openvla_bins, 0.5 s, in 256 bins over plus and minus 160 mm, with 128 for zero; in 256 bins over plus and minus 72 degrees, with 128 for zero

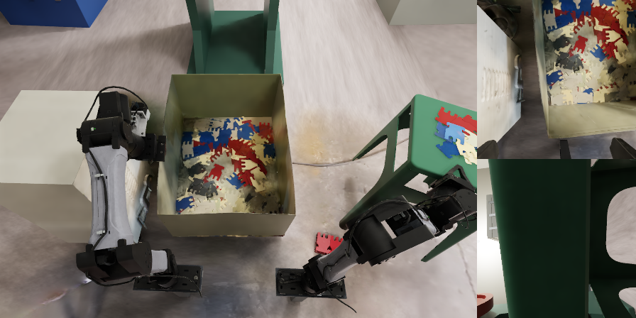R 630 37 806, 59 -66 47, -8 53 84, 25. L -256 -23 778, 4 11 99, 100 2 -4, 92. Camera 1232, -2 -55 -84

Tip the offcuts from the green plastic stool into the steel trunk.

127 121 119 128 127 128 0 128 128 128 128 128 128 255
